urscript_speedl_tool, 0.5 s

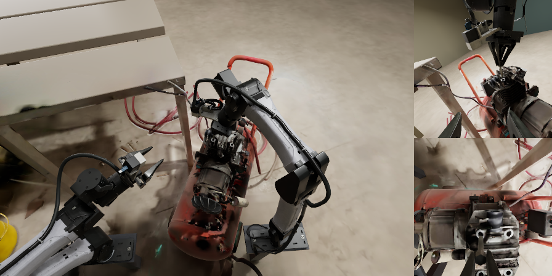R 28 644 468, -34 92 18, 30 -8 95, 10. L -159 607 346, 72 -1 69, 65 34 -68, 46. Camera 1363, 0 83 56, 100 0 0

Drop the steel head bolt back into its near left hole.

speedl(in_tool([-0.005, 0.005, 0.027, 0.03, -0.05, 0.01]), a=5) # right
rq_move(255) # right
speedl(in_tool([0.000, 0.000, 0.000, 0.00, 0.00, 0.00]), a=5) # left
rq_move(126) # left
